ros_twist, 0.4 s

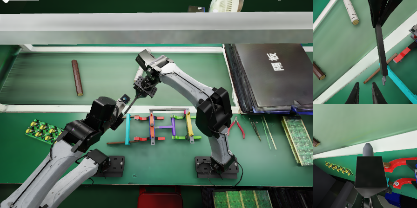R 307 106 143, -16 54 -83, -46 -78 -42, 9. L 221 191 173, 62 -8 -78, -57 -73 -38, 21. Camera 3 5 773, 38 2 -92, 1 -100 -2

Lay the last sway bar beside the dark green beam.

right_twist: {linear: {x: -0.039, y: -0.090, z: 0.051}, angular: {x: 0.02, y: -0.26, z: 0.45}}
right_gripper: {position: 0.000}
left_twist: {linear: {x: 0.002, y: -0.001, z: 0.015}, angular: {x: -0.01, y: -0.03, z: 0.00}}
left_gripper: {position: 0.022}
